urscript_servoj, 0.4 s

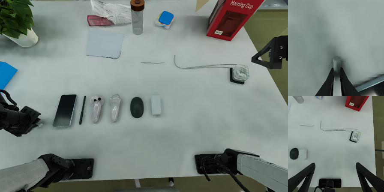R joints -12 76 99 -83 -5 -11, 278 -351 317, 51 -1 -86, 1 -100 2, 94. L joints 41 84 40 -36 -4 -20, 185 484 16, 9 17 -98, 88 -48 0, 15. Camera 67 10 559, 40 -3 -91, -3 -100 1
servoj([-0.2051, 1.3288, 1.7287, -1.4441, -0.0907, -0.1971]) # right
rq_move(0) # right
servoj([0.7070, 1.4690, 0.7006, -0.6208, -0.0743, -0.3516]) # left
rq_move(216) # left

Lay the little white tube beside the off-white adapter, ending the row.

servoj([0.7103, 1.4140, 0.7951, -0.7793, -0.0667, -0.3485]) # left
rq_move(255) # left
